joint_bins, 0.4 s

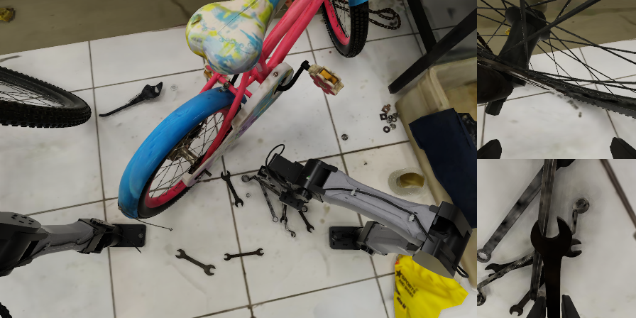R joints 59 92 64 -64 0 -5, 136 -160 76, -2 -2 -100, 90 -44 -1, 15. L joints 64 91 95 -60 49 48, 274 667 302, 83 0 -55, 0 -100 0, 92. Camera 64 10 881, 21 -1 -98, 1 -100 1

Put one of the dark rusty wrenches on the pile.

96 125 107 147 128 121 30 128 128 128 128 128 128 255
